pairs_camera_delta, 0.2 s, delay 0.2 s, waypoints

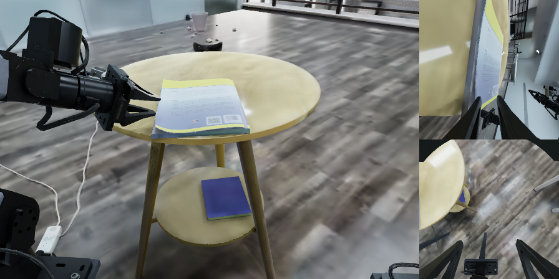R 392 -186 462, 7 50 86, 100 -2 -7, 92. L -114 -68 572, 75 7 66, 39 -85 -35, 28. Camera 290, -3 -85 -52

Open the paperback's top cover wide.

L: position x=+0 y=+3 z=+2 rotation rx=-0.2 ry=-0.4 rz=+0.3 grip=-1
